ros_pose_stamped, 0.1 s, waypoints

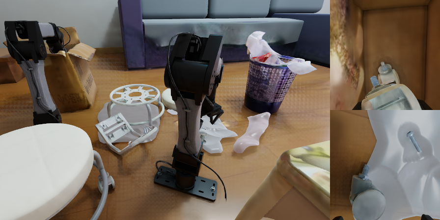R 240 -301 81, 10 -3 -99, 74 -66 9, 76. L 351 512 189, 33 19 -92, 58 -82 4, 49. Camera -361 -340 488, 81 29 -50, 34 -94 0
right_pose: {position: {x: 0.2399, y: -0.3013, z: 0.0806}, orientation: {x: 0.911, y: 0.409, z: 0.038, w: 0.033}}
right_gripper: {position: 0.0764}
left_pose: {position: {x: 0.3510, y: 0.5117, z: 0.1893}, orientation: {x: -0.933, y: -0.301, z: -0.192, w: 0.042}}
left_gripper: {position: 0.0494}

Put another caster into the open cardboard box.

right_pose: {position: {x: 0.2297, y: -0.2967, z: 0.0804}, orientation: {x: 0.913, y: 0.406, z: 0.023, w: 0.010}}
right_gripper: {position: 0.0755}
left_pose: {position: {x: 0.3087, y: 0.4830, z: 0.1360}, orientation: {x: -0.951, y: -0.300, z: -0.076, w: -0.001}}
left_gripper: {position: 0.0332}
